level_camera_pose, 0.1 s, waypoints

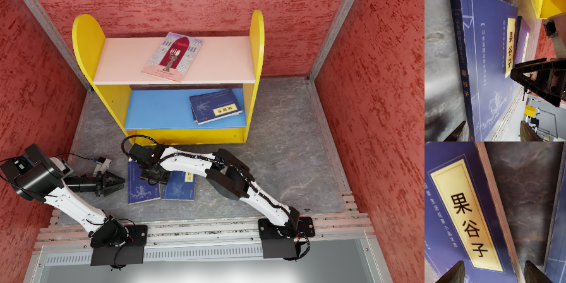R -256 893 326, -31 95 2, 94 31 -12, 56. L -381 876 300, 88 44 17, 42 -90 11, 48. Camera 919, -2 87 49, 100 2 0
R436723331469595502594531488056 L405719325588544517542410511048

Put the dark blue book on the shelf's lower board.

R436725332468595503594532488057 L405722326588544519543410510047
